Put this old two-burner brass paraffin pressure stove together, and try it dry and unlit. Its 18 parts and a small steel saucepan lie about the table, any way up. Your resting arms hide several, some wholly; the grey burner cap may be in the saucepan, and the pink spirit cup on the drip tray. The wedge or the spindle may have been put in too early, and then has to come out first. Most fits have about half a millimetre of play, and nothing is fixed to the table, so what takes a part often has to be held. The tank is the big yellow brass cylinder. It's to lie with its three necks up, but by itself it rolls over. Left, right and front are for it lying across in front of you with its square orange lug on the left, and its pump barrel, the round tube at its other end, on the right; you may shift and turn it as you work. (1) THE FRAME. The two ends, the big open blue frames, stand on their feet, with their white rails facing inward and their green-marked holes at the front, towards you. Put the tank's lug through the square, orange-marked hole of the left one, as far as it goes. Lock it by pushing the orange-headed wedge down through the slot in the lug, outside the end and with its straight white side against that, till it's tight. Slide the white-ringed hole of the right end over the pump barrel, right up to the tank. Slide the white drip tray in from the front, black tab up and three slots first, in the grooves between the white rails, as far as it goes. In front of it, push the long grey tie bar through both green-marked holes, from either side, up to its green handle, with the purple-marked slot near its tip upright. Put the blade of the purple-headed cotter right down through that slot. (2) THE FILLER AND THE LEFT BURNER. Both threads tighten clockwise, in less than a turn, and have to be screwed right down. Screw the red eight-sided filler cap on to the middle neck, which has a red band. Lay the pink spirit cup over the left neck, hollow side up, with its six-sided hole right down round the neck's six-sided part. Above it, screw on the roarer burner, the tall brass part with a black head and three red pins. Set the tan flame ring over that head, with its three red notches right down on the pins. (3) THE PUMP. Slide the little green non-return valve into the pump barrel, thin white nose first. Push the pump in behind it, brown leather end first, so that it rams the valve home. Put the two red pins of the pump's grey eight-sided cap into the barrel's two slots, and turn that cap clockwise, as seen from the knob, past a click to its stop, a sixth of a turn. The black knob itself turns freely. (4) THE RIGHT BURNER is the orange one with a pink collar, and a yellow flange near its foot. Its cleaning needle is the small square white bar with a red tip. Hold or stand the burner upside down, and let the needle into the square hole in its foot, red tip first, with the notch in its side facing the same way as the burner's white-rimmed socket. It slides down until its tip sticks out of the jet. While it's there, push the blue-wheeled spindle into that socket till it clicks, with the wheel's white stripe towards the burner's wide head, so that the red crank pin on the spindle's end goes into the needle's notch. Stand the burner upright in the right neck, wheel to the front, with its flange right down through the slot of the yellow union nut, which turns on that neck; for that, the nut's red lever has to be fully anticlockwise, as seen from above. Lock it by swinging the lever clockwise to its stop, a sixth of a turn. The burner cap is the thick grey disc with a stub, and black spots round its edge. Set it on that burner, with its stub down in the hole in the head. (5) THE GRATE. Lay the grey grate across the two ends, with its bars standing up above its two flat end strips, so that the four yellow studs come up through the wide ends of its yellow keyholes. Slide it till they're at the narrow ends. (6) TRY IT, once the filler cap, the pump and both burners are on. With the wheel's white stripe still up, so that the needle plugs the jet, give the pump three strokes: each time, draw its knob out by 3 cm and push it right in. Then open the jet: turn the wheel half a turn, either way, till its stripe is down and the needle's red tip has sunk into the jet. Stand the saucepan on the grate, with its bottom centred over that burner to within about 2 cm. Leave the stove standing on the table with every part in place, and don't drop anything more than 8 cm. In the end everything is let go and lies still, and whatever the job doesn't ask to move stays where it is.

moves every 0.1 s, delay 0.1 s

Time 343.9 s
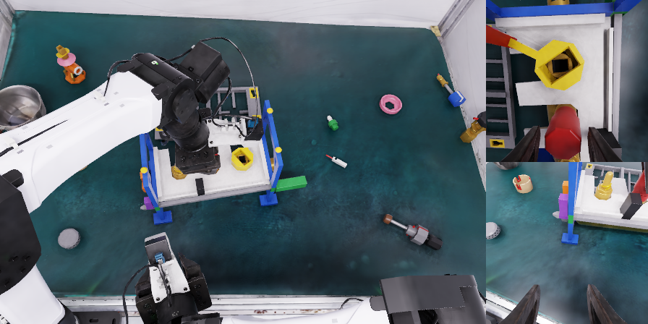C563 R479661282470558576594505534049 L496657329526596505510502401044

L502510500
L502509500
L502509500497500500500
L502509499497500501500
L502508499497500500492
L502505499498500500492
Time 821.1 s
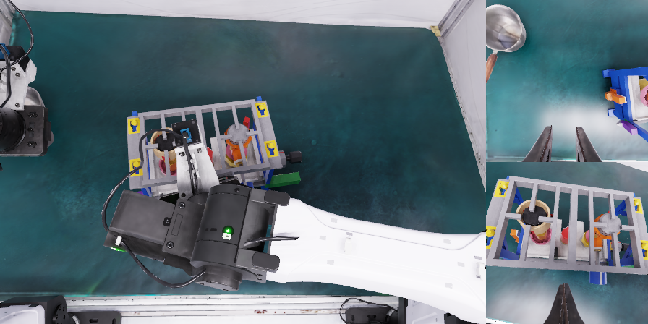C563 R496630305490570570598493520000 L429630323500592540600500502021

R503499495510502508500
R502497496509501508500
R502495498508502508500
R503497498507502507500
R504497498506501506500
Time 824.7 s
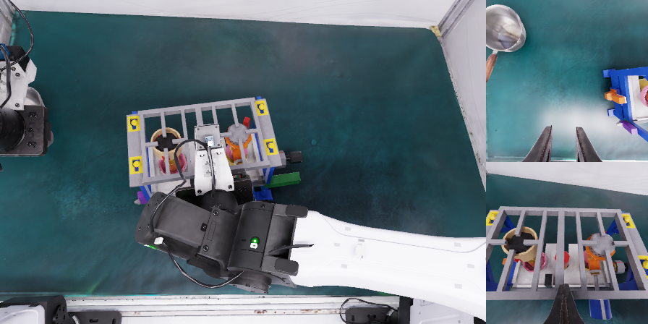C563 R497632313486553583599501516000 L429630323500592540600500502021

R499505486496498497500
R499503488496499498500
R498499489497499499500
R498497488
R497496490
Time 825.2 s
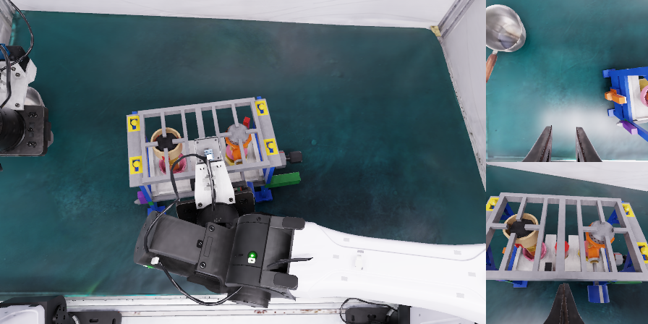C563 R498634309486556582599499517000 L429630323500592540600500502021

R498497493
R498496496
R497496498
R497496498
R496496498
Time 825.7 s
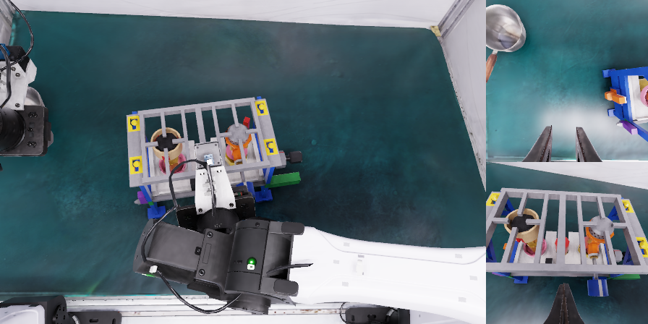C563 R498634307487556582599499517000 L429630323500592540600500502021

R497497498
R498499498
R499502498
R499502499
R499502499
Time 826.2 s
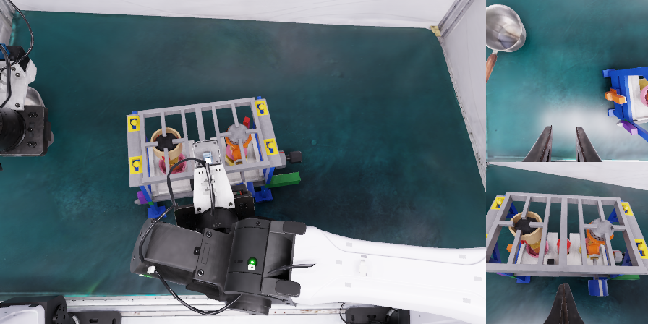C563 R498632307486556581598500517000 L429630323500592540600500502021

R498502500
R498503500
R499502500
R499503500
R499502500
R499502500
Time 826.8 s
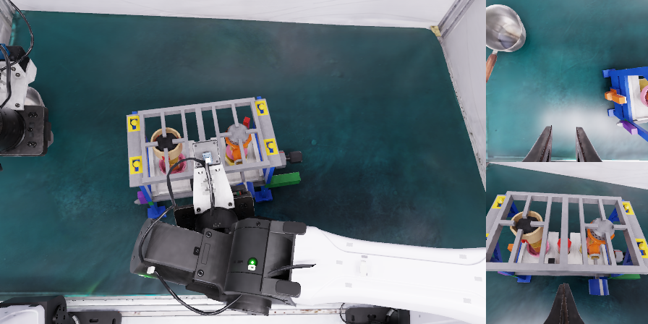C563 R497632306486557581598500518000 L429630323500592540600500502021

hold
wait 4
R501500497
R501500494
R502500492
R503500491
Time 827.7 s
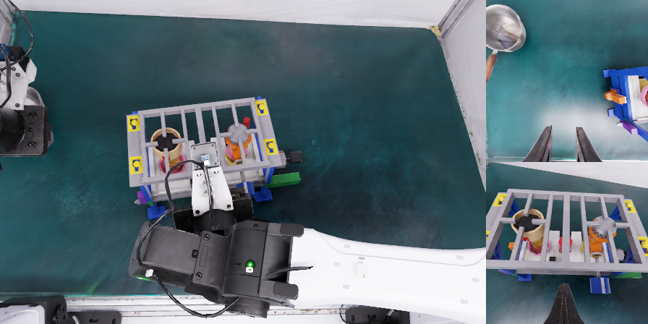C563 R497633305485557581598500518000 L429630323500592540600500502021

R504500493
R505499496
R505498499
R505498501
R504498501
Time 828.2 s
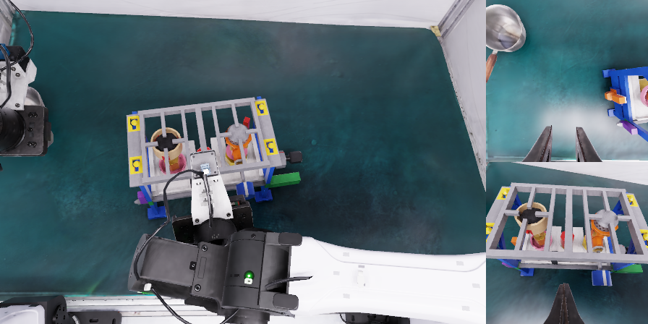C563 R497633303485558580598500519000 L429630323500592540600500502021

R504498501
R504497501
R504497501
R503497501
R502497501
R501498500
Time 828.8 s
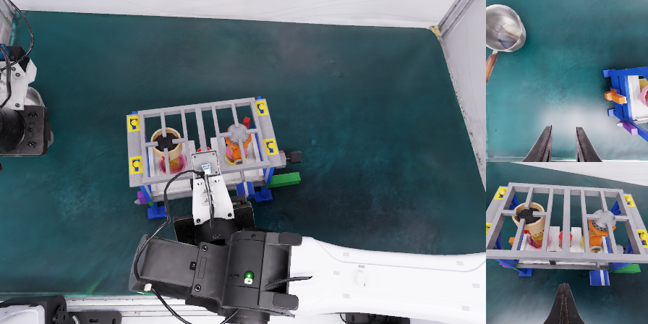C563 R498633303486557581598499518000 L429630323500592540600500502021

hold
hold
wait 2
R499503509
R498506517
R496508522
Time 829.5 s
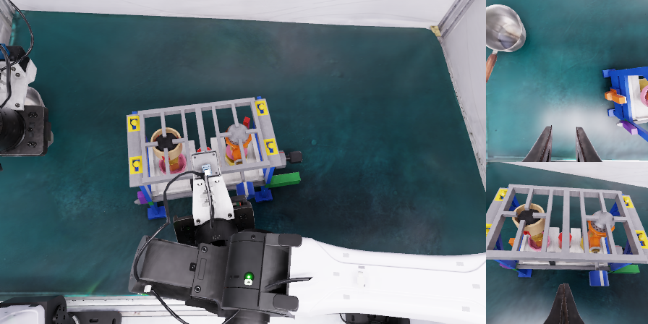C563 R497633303486557581598499518000 L429630323500592540600500502021

R496510523
R494509517
R493509512499497500500
R493509510
R493509509
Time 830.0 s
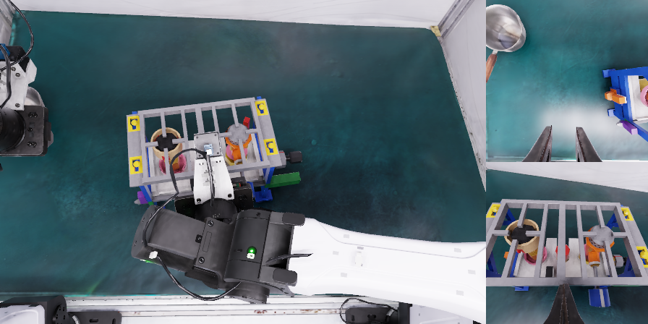C563 R497633311486555583599501516000 L429630323500592540600500502021

R494508510499498499500
R494508510
R493508510
R493508511499498499500
R492509508
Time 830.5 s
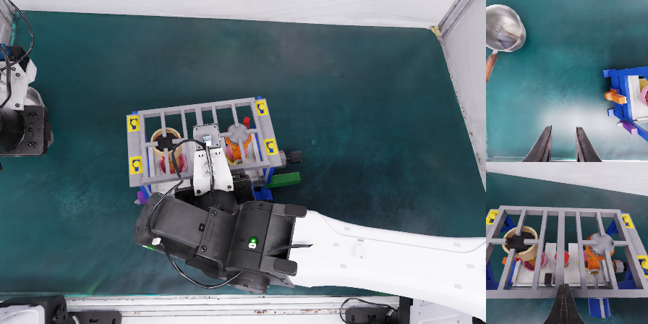C563 R497632314486554583599500516000 L429630323500592540600500502021

R492509505
R493511499497498500500
R495513495496498499500
R496513490495498499500
R498514487495498499500
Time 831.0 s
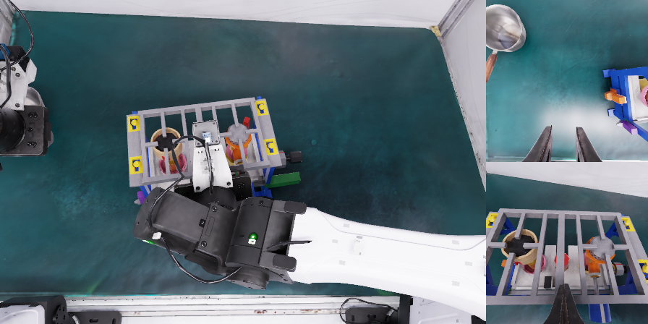C563 R497632315486553584599500516000 L429630323500592540600500502021

R498511484495498499500
R499508485496499499500
R500506488496499499500
R500503490497499499500
R500500491
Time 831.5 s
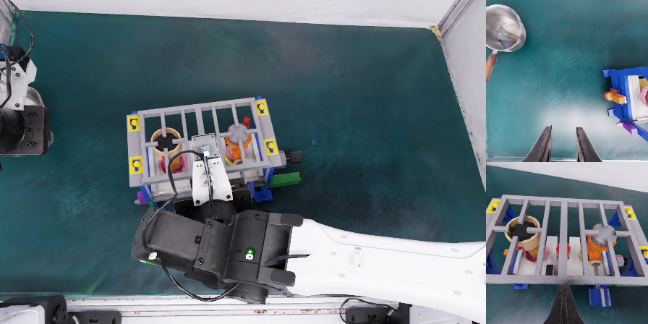C563 R497634310486556582598499517000 L429630323500592540600500502021

R499497491
R499496492
R499497495
R500497498
R499498499
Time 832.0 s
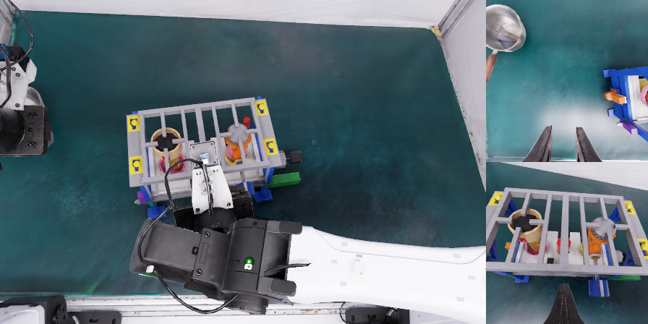C563 R497634307486557581598498518000 L429630323500592540600500502021

R499497500
R498497500
R498497500
R498497500
hold
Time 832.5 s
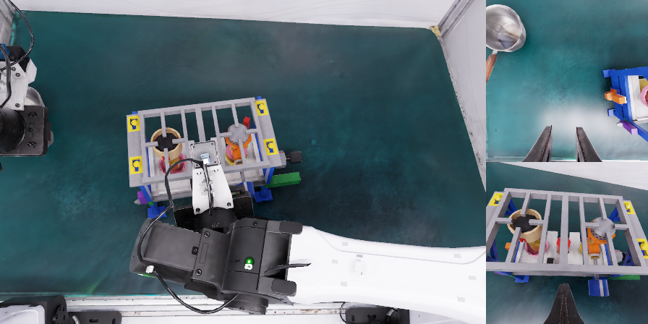C563 R497633307486557581598498518000 L429630323500592540600500502021

hold
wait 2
R501500497
R501501494
R502501491
R502500489
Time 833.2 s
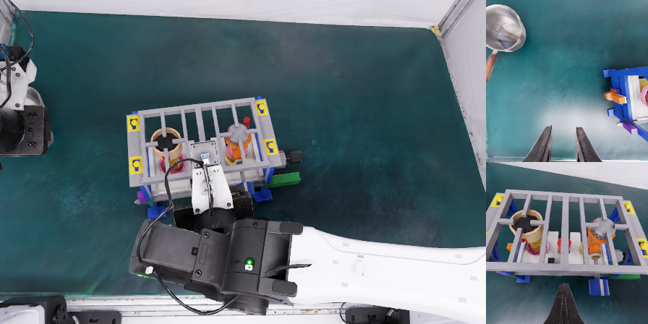C563 R497633306486557581598499518000 L429630323500592540600500502021

R503500490
R503500494
R503499498
R503499500
R503498500
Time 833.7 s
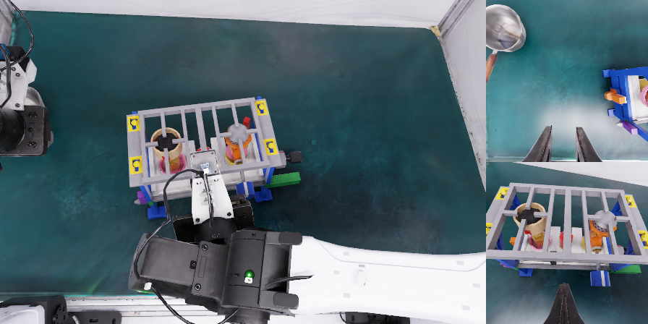C563 R497633303485558580598499519000 L429630323500592540600500502021

R502498500
R502498500
R502499500
hold
hold
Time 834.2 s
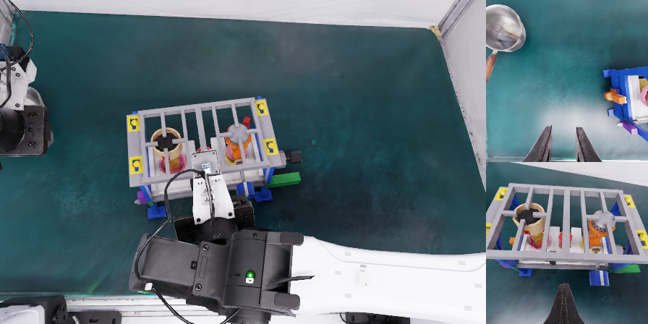C563 R498633303485557581598500518000 L429630323500592540600500502021

hold
hold
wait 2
R499505509
R497509518
R496510523
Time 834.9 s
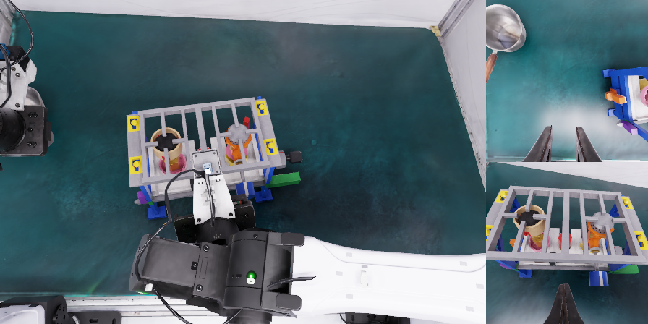C563 R498633304485557581598500518000 L429630323500592540600500502021

R494511523
R492509517500498500500
R491509512
R491509510
R492508511499498500500
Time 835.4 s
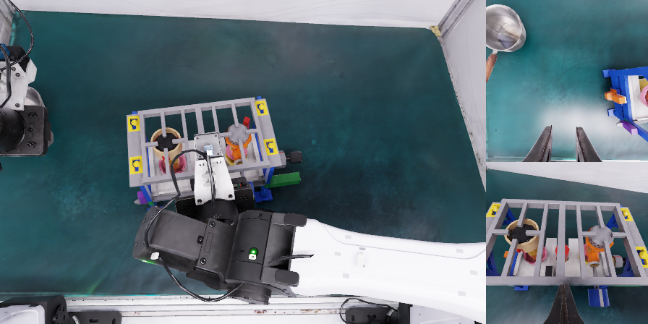C563 R498632310486554583599500517000 L429630323500592540600500502021

R492508511
R492508511499498500500
R492509511499498499500
R492509511
R492510508
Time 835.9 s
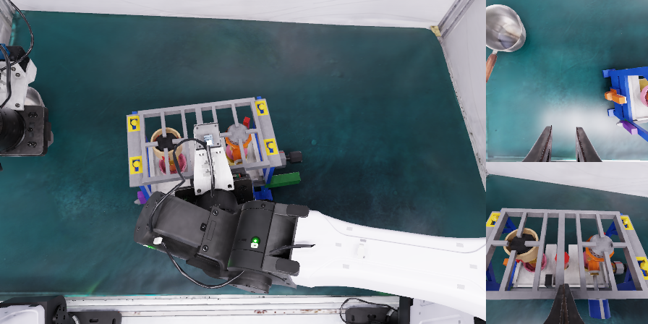C563 R497631314486553584599501516000 L429630323500592540600500502021

R492511506
R492513500497498499500
R493515495496498499500
R494516490495498499500
R496517487494498498500
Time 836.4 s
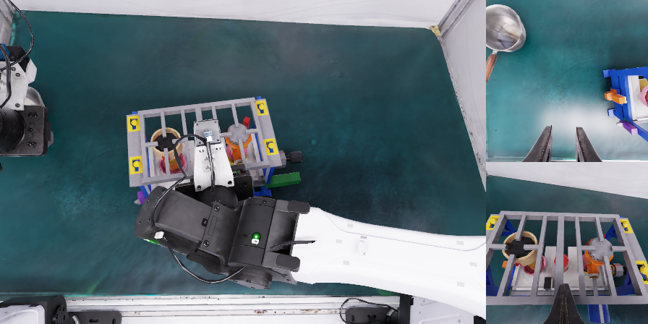C563 R497631315486553584599501516000 L429630323500592540600500502021

R497515485495498498500
R498512486495499498500
R499509488496499498500
R499506490497500499500
R498503491
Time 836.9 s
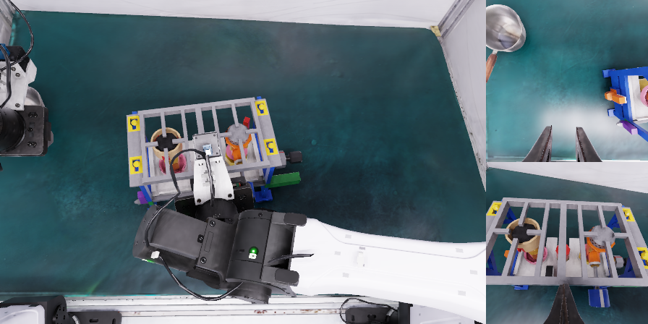C563 R497633310486555582598499517000 L429630323500592540600500502021

R498500491
R498498493
R498498496
R498499499
R498499500
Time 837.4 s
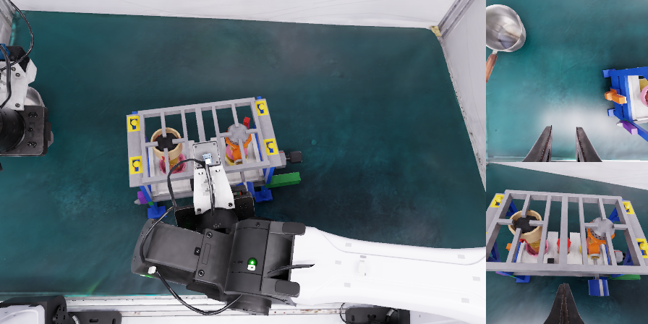C563 R498633307486556581598499518000 L429630323500592540600500502021

R497499500
R497499500
R498501500
R499503500
R499503500
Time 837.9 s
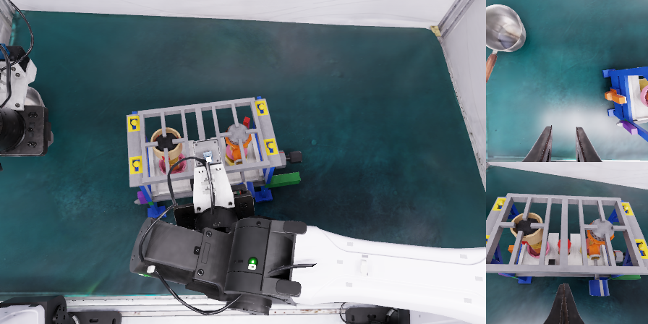C563 R497632307486556581599501517000 L429630323500592540600500502021

R499503500
R499503500
R499503500
R499502500
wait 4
R500500497
R501501494
R502501492
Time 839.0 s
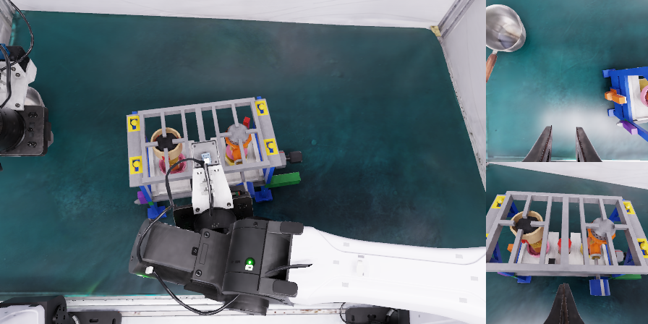C563 R497633306486557581598500518000 L429630323500592540600500502021

R503501491499500499500
R505501492
R505501495
R504500498
R503499500
